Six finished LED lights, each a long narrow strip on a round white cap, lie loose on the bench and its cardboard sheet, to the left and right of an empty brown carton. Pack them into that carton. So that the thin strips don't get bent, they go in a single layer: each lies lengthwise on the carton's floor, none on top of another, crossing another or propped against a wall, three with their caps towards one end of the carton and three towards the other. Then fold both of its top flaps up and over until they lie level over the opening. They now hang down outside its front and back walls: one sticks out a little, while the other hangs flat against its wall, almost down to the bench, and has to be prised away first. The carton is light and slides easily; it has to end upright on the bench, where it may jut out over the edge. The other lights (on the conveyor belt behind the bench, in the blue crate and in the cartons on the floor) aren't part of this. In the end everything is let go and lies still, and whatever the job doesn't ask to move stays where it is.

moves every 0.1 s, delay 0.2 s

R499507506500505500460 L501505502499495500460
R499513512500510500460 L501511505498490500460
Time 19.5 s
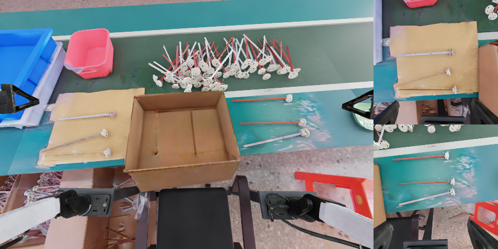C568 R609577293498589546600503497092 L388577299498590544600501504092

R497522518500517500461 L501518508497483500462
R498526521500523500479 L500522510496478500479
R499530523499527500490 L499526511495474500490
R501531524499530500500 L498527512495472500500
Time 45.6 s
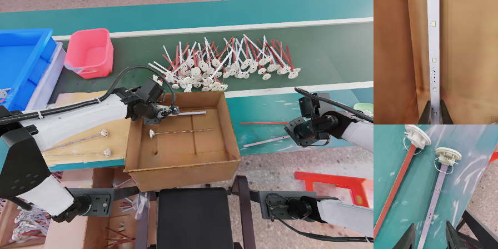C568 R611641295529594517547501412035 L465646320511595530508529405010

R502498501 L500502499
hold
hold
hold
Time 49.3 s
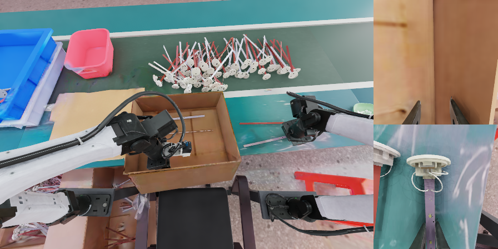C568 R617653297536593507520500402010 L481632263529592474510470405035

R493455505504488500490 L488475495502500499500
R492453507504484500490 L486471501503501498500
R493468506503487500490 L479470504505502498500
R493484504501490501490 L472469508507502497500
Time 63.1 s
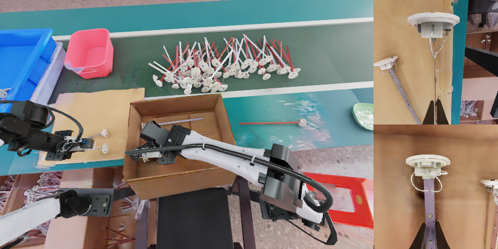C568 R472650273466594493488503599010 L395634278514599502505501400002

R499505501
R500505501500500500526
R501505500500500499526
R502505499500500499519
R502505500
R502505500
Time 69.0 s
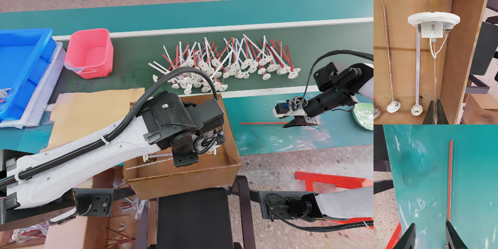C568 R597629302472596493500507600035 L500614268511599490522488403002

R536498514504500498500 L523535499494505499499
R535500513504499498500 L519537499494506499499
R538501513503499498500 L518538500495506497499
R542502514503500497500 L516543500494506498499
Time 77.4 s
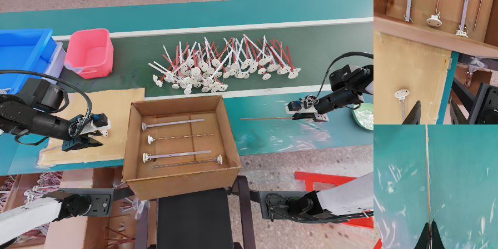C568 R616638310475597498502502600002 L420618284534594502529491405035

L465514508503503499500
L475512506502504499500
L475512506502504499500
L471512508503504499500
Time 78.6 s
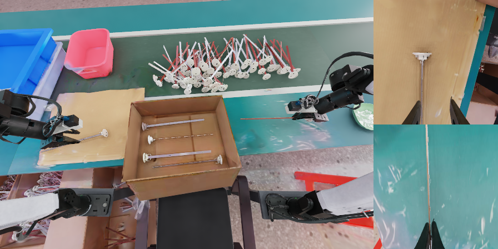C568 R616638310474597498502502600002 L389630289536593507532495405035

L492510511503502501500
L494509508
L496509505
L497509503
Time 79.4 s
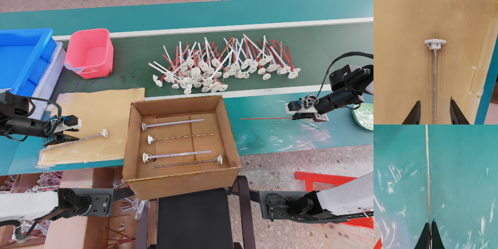C568 R616638310474597498502502600002 L384636294535593511530500404035

L500505499
L500503499
L500503499
L500503499
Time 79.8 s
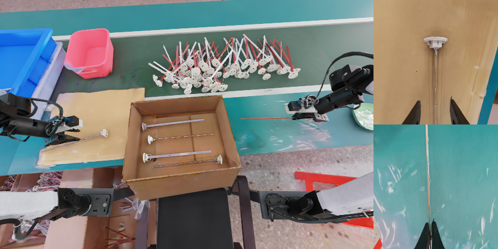C568 R616638310474597498502502600002 L383638294535593511529500404035

L500503499
L500502499
L501502500
L500501500
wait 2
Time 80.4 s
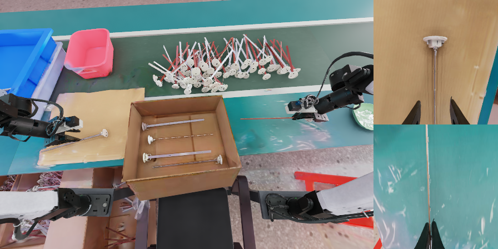C568 R616638310474597498502502600002 L383638294535593510529499404035

hold
R491488497500500503498 L503512502
R483476495500500506498 L505524504
R484476498502501506498 L507522501
R480472500504501506498 L508516499
R474470497503502507498 L508511502
R467468495503501508498 L509512502
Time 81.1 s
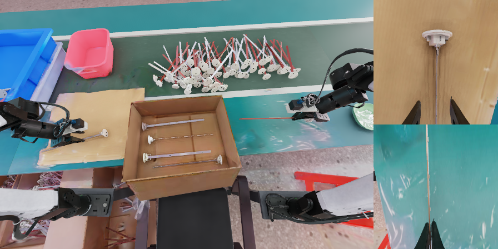C568 R612633308469595496501505600002 L383645294535593511529500404035

R474473498503502507498 L509509501
R471477497503502505498 L507506500
R467480495502502504498 L506504501
R460480491501501504498 L506505501
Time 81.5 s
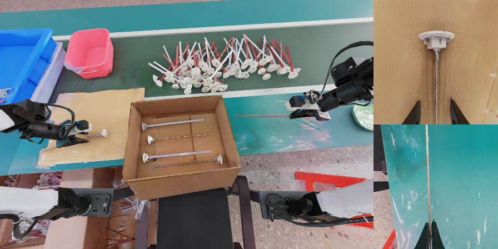C568 R603625307463593496500504600002 L385648295535593510529500404035

R469486490500502504498 L506504501
R469492487498503502498 L505502501
R465497485497503501498 L504500501
R458497485498502500498 L504500502
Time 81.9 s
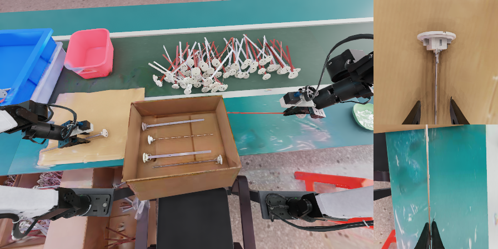C568 R592618306461592500498500600002 L385650295535593510529500404035

R469497488498503500498 L504500502
R471498488498503499498 L504500502
R468500488498503497498 L503500501
R462500487498502496498
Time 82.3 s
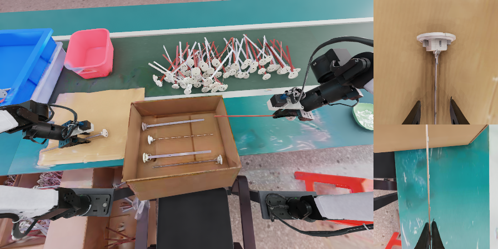C568 R579616303461592498497501600002 L386650295535593510529499404035

R473501489498503496498
R476502490499505495498
R473501492500504494498
R465500489500503493498
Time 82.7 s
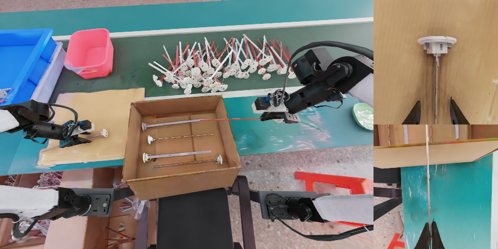C568 R566615300462593496495502600002 L386650295535593510530499405035

R475500493500504494498
R475498497501504494498
R472496500502504494498
R464497498502503493498
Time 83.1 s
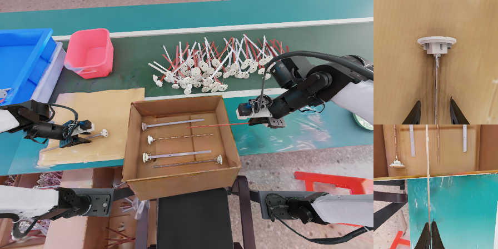C568 R555615295467594494493504600002 L386650295535593510530499405035

R474503499500504493498
R475505499500504493498 L500499500501500500486
R472505500500504493498 L500499500501500500486
R464504497500503493498 L500499500501500500493
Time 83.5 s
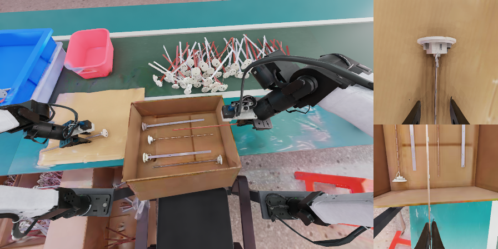C568 R543612294470595497492501600002 L386650295535593510530499405032

R473505498500503493498 L499498501
R474511499500503494498 L499498501501500500478
R472515499501503494498 L499498501501500500478
R466518497501502494498 L499499501501500500495
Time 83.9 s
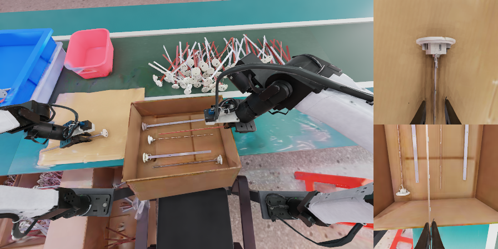C568 R531611291474597496491501600002 L387650295536593510530499405014

R475516498500503495498 L499499501
R482525501501503497498
R487534503501503498498
R488546498500501498498
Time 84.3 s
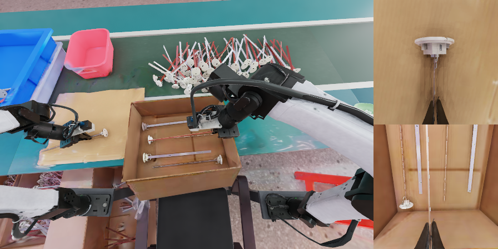C568 R521615288477597495490502599002 L387650295536593510530499405002

R496545494497501495498
R503548494496501495498 L501493500
R506549497498501497498 L502487500
R509553496497501498498 L502483501
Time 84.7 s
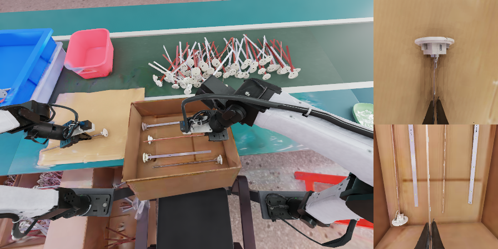C568 R516623288475597498490500599002 L387650295536593511530499405002

R511546494496501497498 L500484503
R510539495496501498498 L502480506
R508535497497501498498 L504477508
R508534496497500497498 L505475509
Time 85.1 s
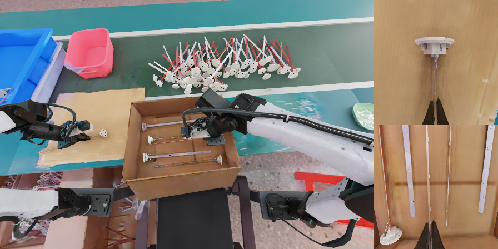C568 R516634288474597498490500599002 L387648294536593510530499405002

R509531496497500497498 L504477509
R509528497497500497498 L503480508
R509525497497501497498 L502483508
R509525497497500497498 L501484508
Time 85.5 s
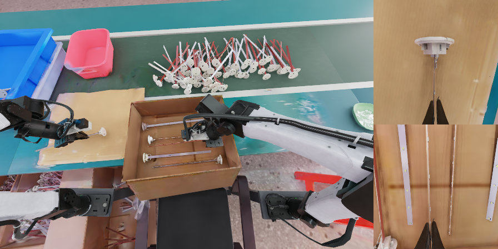C568 R516641287473596498490500599002 L390642293536593510529499404002

R509525497497500497498 L501484508
R509524497497500497498 L502484508
R509523497497500497498 L502485508
R509521497497500497498 L501487507
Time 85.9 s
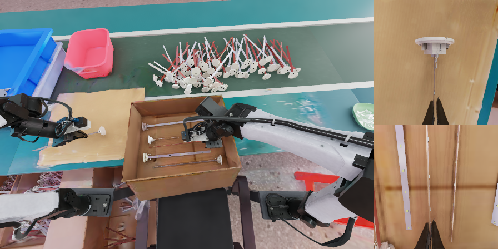C568 R516644287473596497490500599002 L391639294536593510529499404002

R509519497497500497498 L499490507
R509517498498500497498 L499491507
R509516498498501498498 L499492507
R509516498498501497498 L499492507
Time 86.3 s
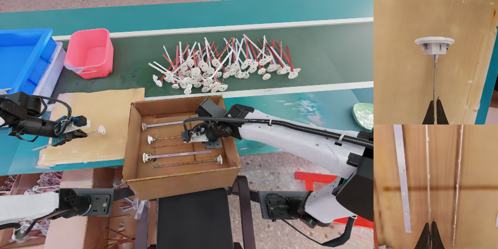C568 R516645287473596497490501599002 L391637294536593510529499404002

R508513498498500497498 L499492507
R505507500 L499494506
R503503501 L499497503
R502500501
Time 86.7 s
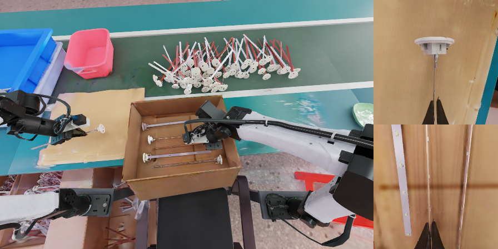C568 R517649286475597495490503599002 L391636295535593511529500404002

hold
hold
hold
hold
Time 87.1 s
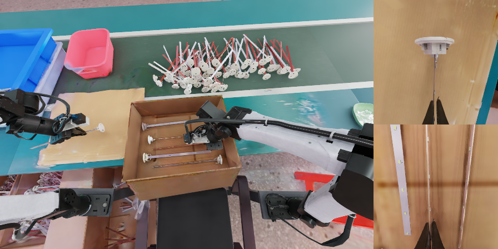C568 R518649286476597495490503599002 L391635295535593512530501405002

R500502501 L510489501
R500505501 L521478502500501498498
R500505501 L518480503
R501504500499501500534 L520480504
R501503500499501500534 L525480502500499498498
R501502499499500499520 L532475503
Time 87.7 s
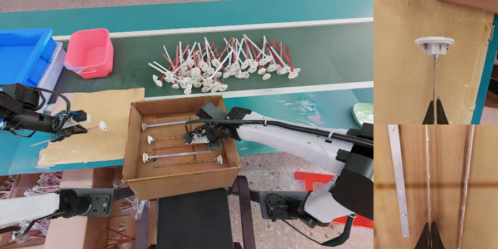C568 R518650286475597495490502599008 L397629296536592511528501404002

R500502498 L523480504501498498498
R502489499 L532477504500498498498
R503475499 L543472503499498498498
R503461499502500503500 L549473505
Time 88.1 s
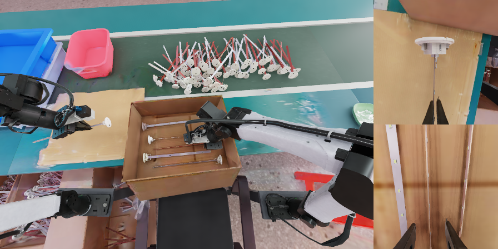C568 R518650286475597495490503599034 L406622297538592511526501403002

R499448503505499509500 L544478505500497500498
R500439502507498511500 L539485504498496501498
R499450501506498510500 L525492503497495502498
R504455495505497511500 L524498504497495504498
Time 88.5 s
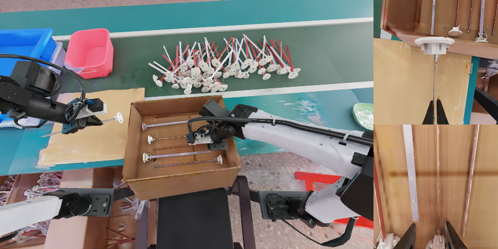C568 R522644284477597493490505599034 L423613298540591511522502403002

R511458488504496513500 L527503504497496505498
R517454482504495515500 L535505506497497506498
R512461485503495512500 L524507508498496506498
R514465485503494512500 L524509510498495507498
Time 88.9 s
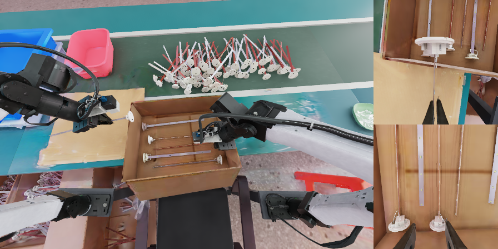C568 R524632283468595496488499599034 L434609297539591510521501402002

R520470483502494512500 L528510510499496508498
R527466480503494514500 L536511511499497509499
R518469484503494513500 L525511510499496508498
R519475482503493513465 L524512511499495508498
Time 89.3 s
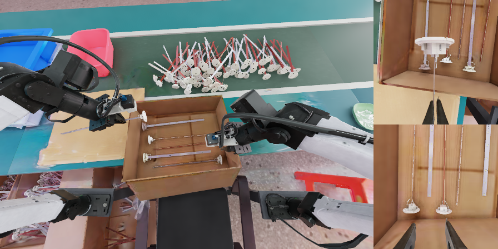C568 R531623279457590498485495599034 L446609297536593508520501402002

R524482480502492513465 L528512511500496509498
R531482477503491515488 L536513511500497509499
R521481482504492513500 L525514509500497509498
R518492480504490514500 L524514509500496509498
